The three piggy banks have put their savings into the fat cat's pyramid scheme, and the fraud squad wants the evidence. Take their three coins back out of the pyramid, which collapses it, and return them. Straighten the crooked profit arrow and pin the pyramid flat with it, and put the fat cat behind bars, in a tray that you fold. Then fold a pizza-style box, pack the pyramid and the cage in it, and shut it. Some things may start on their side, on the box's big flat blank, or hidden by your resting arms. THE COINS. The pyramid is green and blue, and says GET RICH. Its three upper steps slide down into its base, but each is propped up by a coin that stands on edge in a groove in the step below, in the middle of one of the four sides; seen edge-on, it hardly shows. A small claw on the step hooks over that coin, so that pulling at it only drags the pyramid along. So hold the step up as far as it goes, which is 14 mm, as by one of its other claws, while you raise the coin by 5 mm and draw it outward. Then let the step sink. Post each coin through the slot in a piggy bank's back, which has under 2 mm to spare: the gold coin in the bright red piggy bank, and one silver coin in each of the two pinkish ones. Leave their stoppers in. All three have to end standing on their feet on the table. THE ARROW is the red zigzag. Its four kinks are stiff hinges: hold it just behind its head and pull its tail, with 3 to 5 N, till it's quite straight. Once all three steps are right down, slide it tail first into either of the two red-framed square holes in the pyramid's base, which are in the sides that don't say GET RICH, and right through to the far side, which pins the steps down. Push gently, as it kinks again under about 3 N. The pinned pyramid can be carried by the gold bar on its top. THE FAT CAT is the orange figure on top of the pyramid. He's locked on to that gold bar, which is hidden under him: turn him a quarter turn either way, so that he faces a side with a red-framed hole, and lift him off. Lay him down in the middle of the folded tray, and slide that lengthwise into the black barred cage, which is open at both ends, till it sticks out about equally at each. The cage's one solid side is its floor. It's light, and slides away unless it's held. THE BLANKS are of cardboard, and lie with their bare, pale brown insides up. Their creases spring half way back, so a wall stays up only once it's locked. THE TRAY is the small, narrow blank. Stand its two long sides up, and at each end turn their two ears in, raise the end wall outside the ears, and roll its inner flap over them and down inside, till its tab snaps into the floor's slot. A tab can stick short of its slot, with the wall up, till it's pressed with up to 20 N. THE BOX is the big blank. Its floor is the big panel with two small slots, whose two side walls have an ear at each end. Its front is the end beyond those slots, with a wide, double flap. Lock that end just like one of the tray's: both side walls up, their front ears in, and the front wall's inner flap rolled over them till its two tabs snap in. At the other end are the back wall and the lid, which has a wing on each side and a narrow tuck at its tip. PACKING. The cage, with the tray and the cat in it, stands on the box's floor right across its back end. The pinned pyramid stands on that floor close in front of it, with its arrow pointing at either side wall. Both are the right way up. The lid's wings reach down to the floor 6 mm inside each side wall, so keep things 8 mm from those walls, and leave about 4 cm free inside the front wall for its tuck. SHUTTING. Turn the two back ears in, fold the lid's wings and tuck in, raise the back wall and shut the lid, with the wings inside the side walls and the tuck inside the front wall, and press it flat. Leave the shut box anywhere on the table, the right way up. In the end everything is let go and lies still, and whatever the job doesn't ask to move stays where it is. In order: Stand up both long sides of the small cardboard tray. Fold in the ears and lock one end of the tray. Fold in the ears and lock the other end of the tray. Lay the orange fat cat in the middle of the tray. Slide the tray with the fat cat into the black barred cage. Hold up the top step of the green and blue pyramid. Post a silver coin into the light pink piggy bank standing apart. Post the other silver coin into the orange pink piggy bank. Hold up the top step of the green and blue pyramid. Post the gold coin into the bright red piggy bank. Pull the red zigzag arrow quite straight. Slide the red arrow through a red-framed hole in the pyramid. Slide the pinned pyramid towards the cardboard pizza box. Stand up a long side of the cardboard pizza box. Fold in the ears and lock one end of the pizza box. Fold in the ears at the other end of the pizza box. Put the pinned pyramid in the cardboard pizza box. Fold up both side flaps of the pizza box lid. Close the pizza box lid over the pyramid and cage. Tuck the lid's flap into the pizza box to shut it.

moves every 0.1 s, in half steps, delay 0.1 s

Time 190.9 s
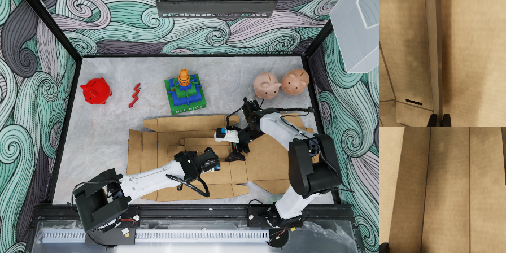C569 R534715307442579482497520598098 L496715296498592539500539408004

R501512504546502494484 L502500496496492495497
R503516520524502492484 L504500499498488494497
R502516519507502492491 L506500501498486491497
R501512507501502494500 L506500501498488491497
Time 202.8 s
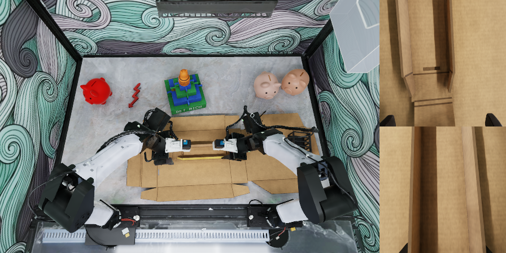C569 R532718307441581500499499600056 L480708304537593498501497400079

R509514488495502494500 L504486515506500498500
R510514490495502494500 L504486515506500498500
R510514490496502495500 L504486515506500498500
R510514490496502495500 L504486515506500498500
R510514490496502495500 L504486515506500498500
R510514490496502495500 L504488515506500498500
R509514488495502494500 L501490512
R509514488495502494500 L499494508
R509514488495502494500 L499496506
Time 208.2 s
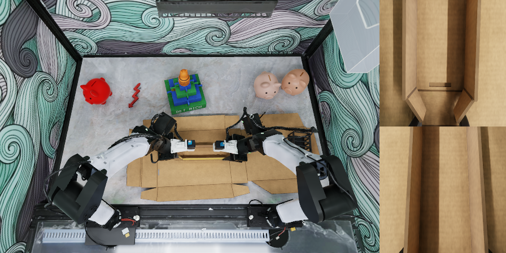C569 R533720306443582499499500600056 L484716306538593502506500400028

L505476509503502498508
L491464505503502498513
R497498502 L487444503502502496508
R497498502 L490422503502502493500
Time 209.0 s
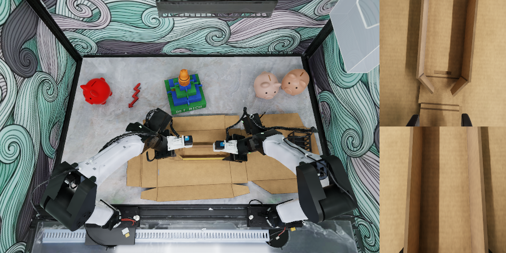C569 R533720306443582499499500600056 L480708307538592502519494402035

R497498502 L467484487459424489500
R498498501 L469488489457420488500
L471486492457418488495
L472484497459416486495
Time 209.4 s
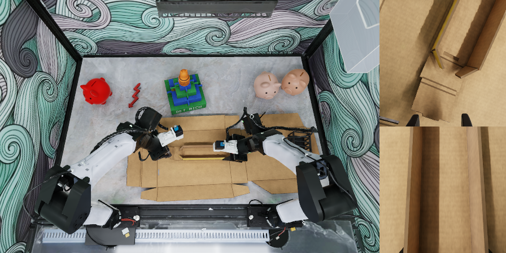C569 R533720306443582499499501600056 L474709305540592499554476419034

L473482498461416485495
L473482498461416485500
L473480498462416484500
L474480500463416485500
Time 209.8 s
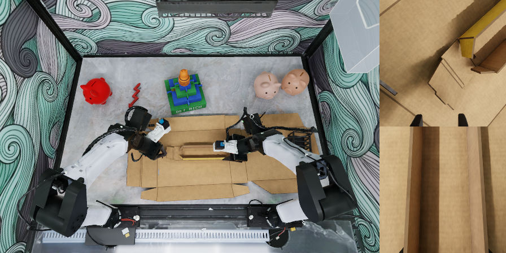C569 R533720306443582499499501600056 L468710305543590499580461454029

L477484500465420484500
L480488503468426485500
L488506504476442486500
L494520505484458489500
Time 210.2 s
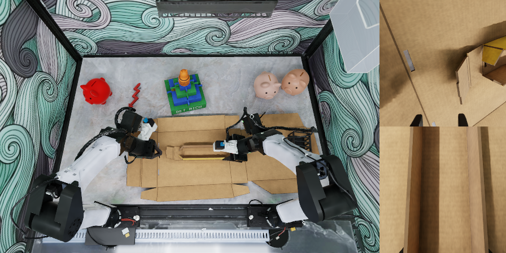C569 R533720306443582499499501600056 L464711304546589500589454494029

L502526506493474491500
L504530512498486491500
L507524515502492493500
L505520514502496493500
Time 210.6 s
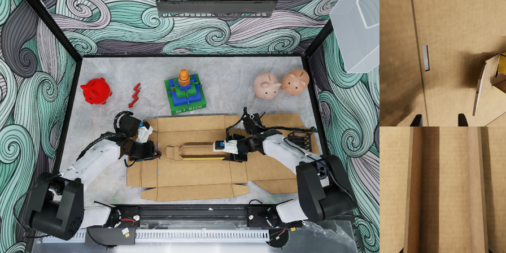C569 R533720306443582499499501600056 L464716303547588501588453504029

L504506512504496495500
L503498510504498495500
L502496506
L501496504
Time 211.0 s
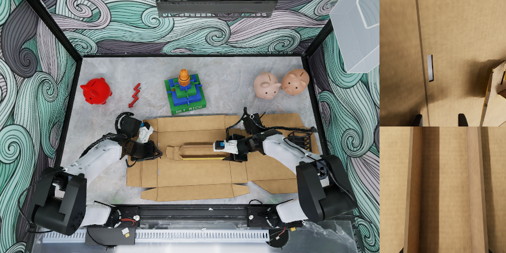C569 R533720306443582499499501600056 L464718304548588503588452504029

L501496502
L501496502
L501496502
L501496502
L501496502
L501496502
L501496502
hold
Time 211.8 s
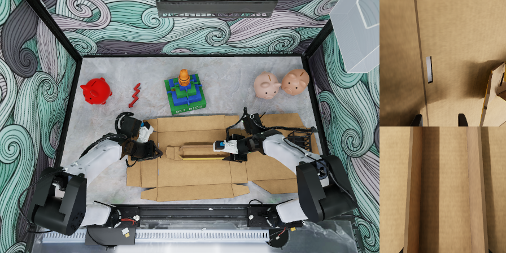C569 R533720306443582499499501600056 L464718304548588503587452504029

hold
hold
L528496501500500487500
L551494501501502479500
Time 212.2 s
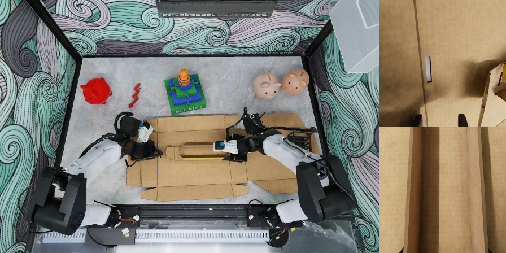C569 R533720306443582499499500600056 L465718304550587503587450505029

L558496500500502477500
L558490500501502472507
L552482505503500468507
L543480507504500469500
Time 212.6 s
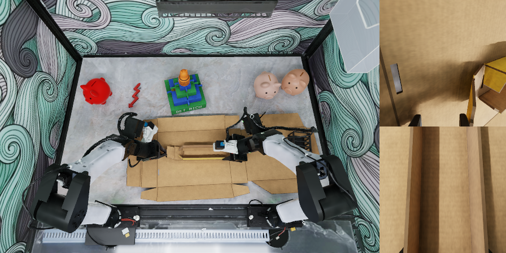C569 R533720306442582499499500600056 L472717305560580503580440506036

L541480506505500474500
L538482506504502479500
L535484503502502483500
L533484500502504486500
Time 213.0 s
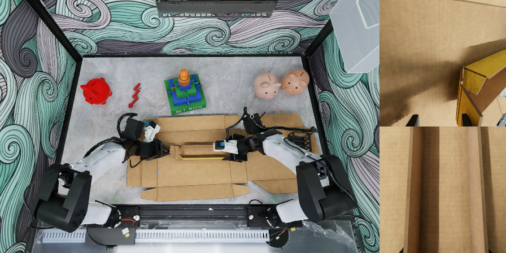C569 R533720306442582499499500600056 L476715306568574504573432506036

L530486499502504486500
L530486499503504488500
L527488499503502488500
L522490498503502490500
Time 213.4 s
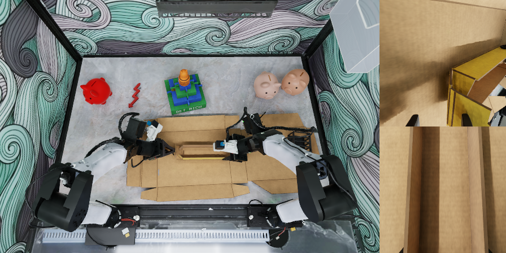C569 R533720306442582499499500600056 L479714306571570505570428506036

L517492499502502493500
L514494499504504495500
L512494499502504496500
L510496497503504498500
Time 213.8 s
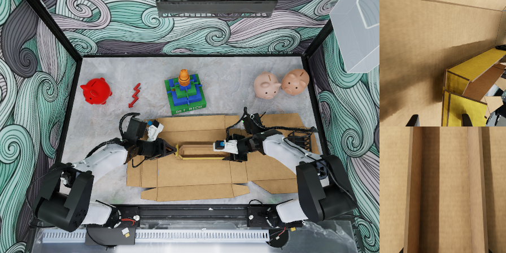C569 R533720306442582499499500600056 L480713306573568505568427507036

L510496497
L510496497
L510496497
L510496497
L510496497
L509498498
L504498499
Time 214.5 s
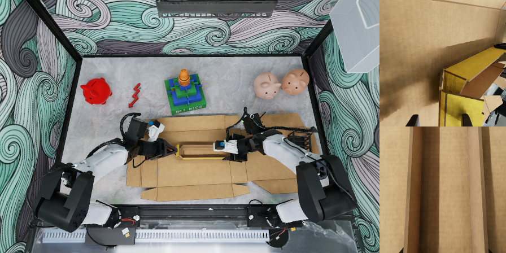C569 R533720306442582499499500600056 L481713306573568505568427505036

hold
hold
L520494512503498500500
L540490522507498502500
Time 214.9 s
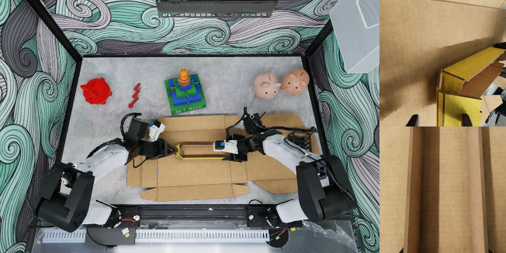C569 R533720306442582499499500600056 L482713306573568505568426505036

L552490525507496502500
L553490529510494503500
L530498525505494516500
L514506515502496529500
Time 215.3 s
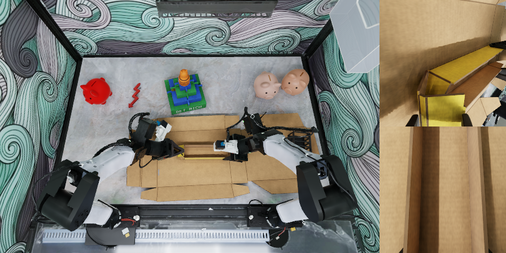C569 R533720306443582500500500600056 L489713305572569504569428504036

R496498501 L503508513499496541500
R494498499 L499510511500496548500
R494498499 L496510511499496551500
R494498499 L492512509501494553500
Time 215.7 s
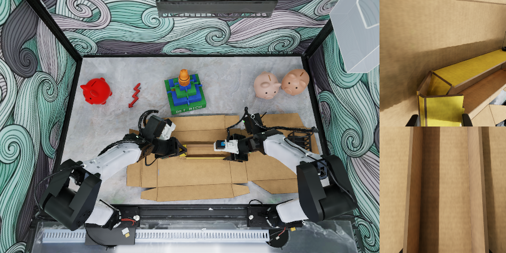C569 R534720307443582500500500600056 L490713306558582503581442505036

R494498499 L491516507501494553500
R494498499 L488516507500496556500
R494498499 L485516507500496556500
R494498499 L484514505500496556500
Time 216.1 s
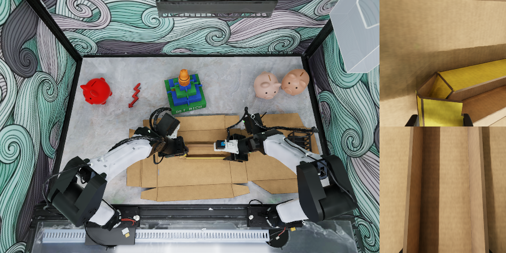C569 R534720307443582500500500600056 L491713306537593502593463504037

R494498499 L482514506500496556495
R496498501 L481512505500494556495
R497498500 L479512506500494556500
L479512506501494557500
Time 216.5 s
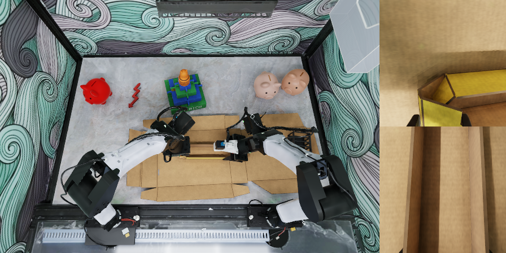C569 R533720306443582500499500600056 L491714306513599501599486504034

L476516508504496540487
L474518512507496522488
L477510516511498507481
L481502518510500500487
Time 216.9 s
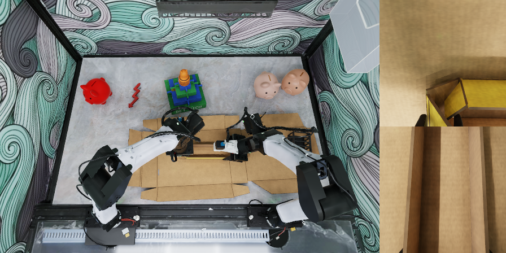C569 R533720306443582500499500600056 L488716306497600501600503504016

L491494517509500498491
L502486519509500495500
L506482518511502494500
L506482518509502493500
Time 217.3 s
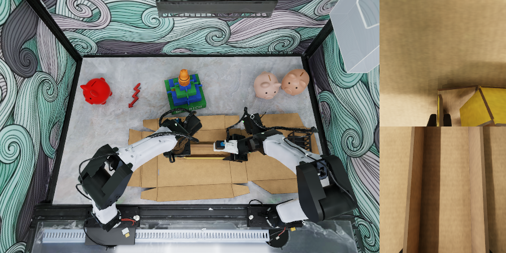C569 R533720306443582500499500600056 L485718306496600501600504505004

L506482518509502493500
L508482517509502493500
L510486513508502494496
L512490509505500494500
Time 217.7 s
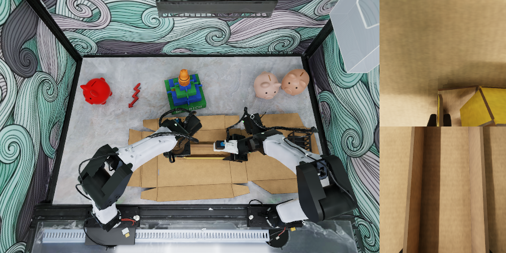C569 R533720307443582500499500600056 L485718306496600501600504504003

L513494507502498493500
L516498505502496493500
L517500502499496493500
L517500502499496493498
L517500502499496493498
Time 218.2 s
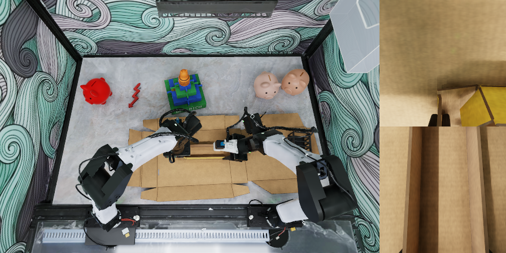C569 R533720307443582500499499600056 L485718306496600500600504503003

L516500505501496494498
L516500505502496493498
L516500505502496493498
L515500506502496493498
L515500506502496493498
L515500506502496493498
L516500508502496493498
L516500508502496493498
L516500508504496495498
L516500508504496495498
L515500509504496495498
L515500509504496495514
L515500509504496495510
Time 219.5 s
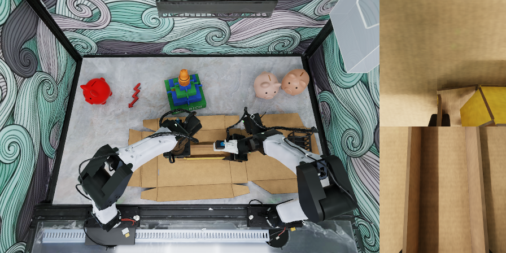C569 R533720306443582499499500600056 L486718305497600499600503504004

L513500507504496495507
R500500510 L504500505
R500500510 L504500505
R500500510 L504500505
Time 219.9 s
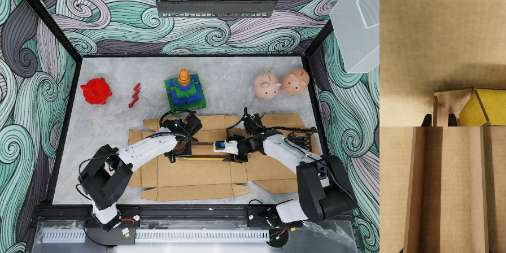C569 R533720305442581498499502600056 L487718305499600500600501507013

R500500510 L502464503
R500500510 L501426502
R500500510 L495402504505518496500
R500500510 L487388503508532494500
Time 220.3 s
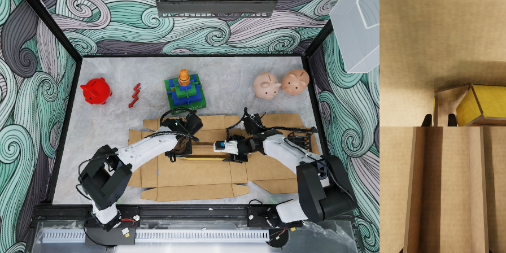C569 R533720305442581498499502600056 L488715306499600499600501506013

R502500509 L477412500515554491500
R502502509 L476438501520572487500
R503502508 L467464500521586488506
R504502505 L458486498521592494506
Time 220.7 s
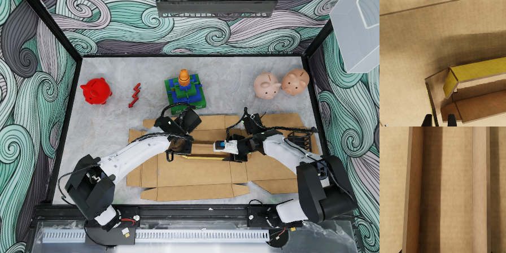C569 R532719306441581499499501600056 L489704306511599506597491478014

R505502506 L457492500524598494507
R505502506 L461492502525602493500
R505502506 L464490503528606491505
R506502505 L464488503530608489500
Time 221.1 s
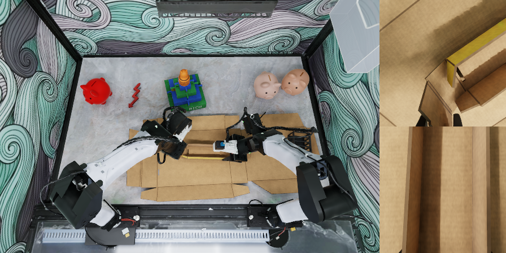C569 R532719306441581499499501600056 L485705306520598508578489438022

R505502506 L464488500529610488505
R506504505 L465488494529614488500
R509506505 L469488486525608490500
R511506504502502493500 L471490479524600492500
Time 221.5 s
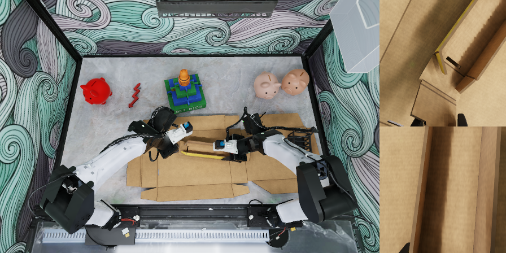C569 R532719306440580499499501600056 L482704309533594508543493410029

R511508504502500493500 L473492475518582496500
R511508504502500493500 L476492478513564497500
R512508503502500493500 L478490482509542498500
R511508504502500493500 L479490483506526501500
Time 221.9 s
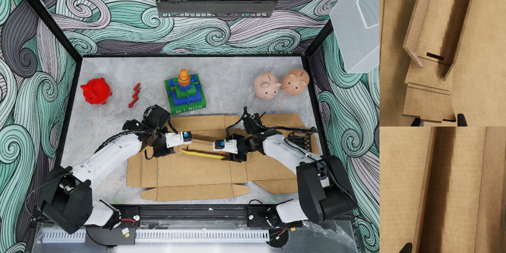C569 R532719306440580499500501600056 L481704308539592504512499401028

R511508504502500493500 L481492485502514503500
R511508501502500493500 L479492486500510503500
R512508503502500493500 L479492486500506503500
R512508503502500493500 L479492486500506503500
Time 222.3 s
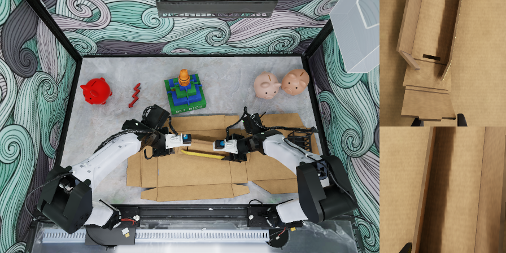C569 R532719306440580499500501600056 L481704308539592503508500400028

R511508504502500493500 L479492486
R510508503502500493500 L479492486
R511508504502500493500 L480492488
R511508504502500493500 L480492488
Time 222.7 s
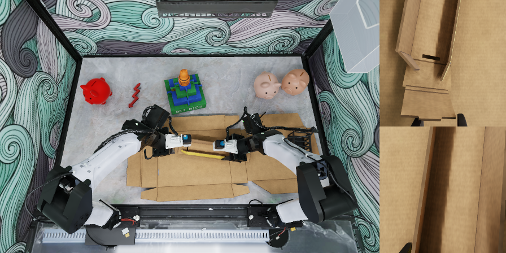C569 R532719306440580499500501600056 L481704307539592503507500400028

R511508501502500493500 L481492489
R510508503502500493500 L484496489
R512508503502500493500 L483496491
R512508503502500493500 L483496491
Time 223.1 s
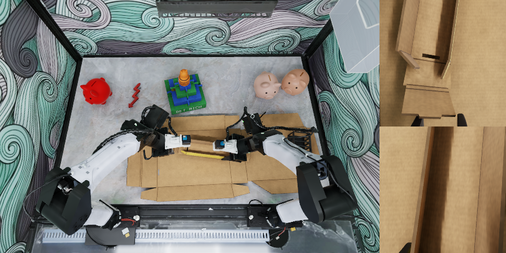C569 R532719306440580499500501600056 L481704307539592503506501400028

R511508501502500493500 L484496489
R512508503502500493500 L484496489
R511508501502500493500 L484496489
R510508503502500493500 L484496489
R511508501502500493500 L484496489
R511508504502500493500 L487496493
R512508503502500493500 L491498495
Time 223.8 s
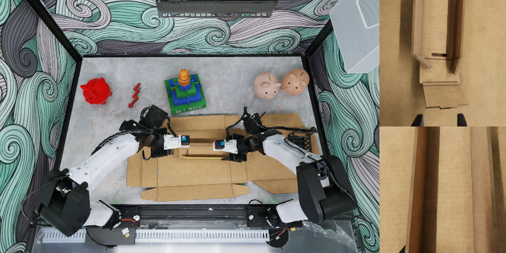C569 R532719306440580499500501600056 L480703306539592503505500400028

R512508503502500493500 L495502496
R511508501502500493500 L496502498
R512508503502500493500 L497502500
R512508503502500493500
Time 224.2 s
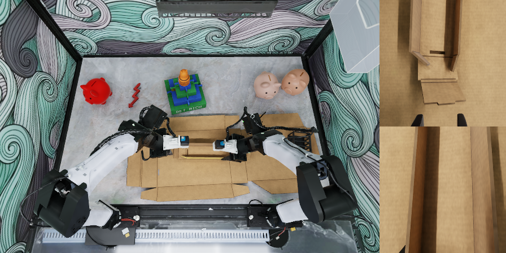C569 R532719306440580499500501600056 L479703306539592502505500400028

R511508504502500493500 L510508510499500498500
R511508501502500493500 L526516520498502491500
R512508503502500493500 L549514533499504483488
R511508501502500493500 L570514544499504473488
R511508501502500493500 L583508552501504466485
R512508503502500493500 L593500554503504462492
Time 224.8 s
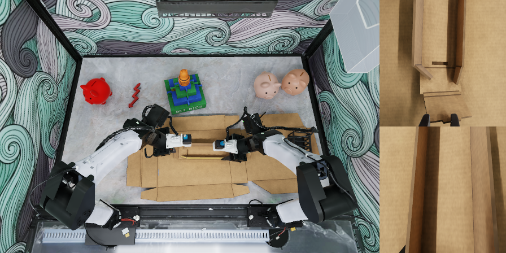C569 R532719306440580499500501600056 L485706309546589499503498400011

R512508503502500493500 L588502548503504462489
R512508503502500493500 L580506541503504468493
R511508501502500493500 L554522527500502477500
R511508504502500493500 L535536513497502487500
